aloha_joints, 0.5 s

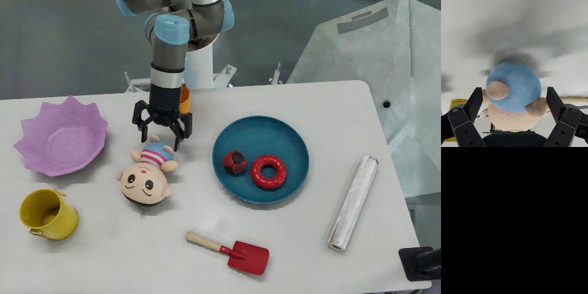R joints 136 -101 -147 7 69 214, 463 155 60, 57 8 -82, -12 99 1, 88. Camera 792 470 887, -42 -18 -89, -41 91 1
[2.375, -1.770, -2.564, 0.121, 1.200, 3.731, 1.00]

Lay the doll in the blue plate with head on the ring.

[2.344, -1.896, -2.528, 0.223, 1.215, 3.702, 1.00]
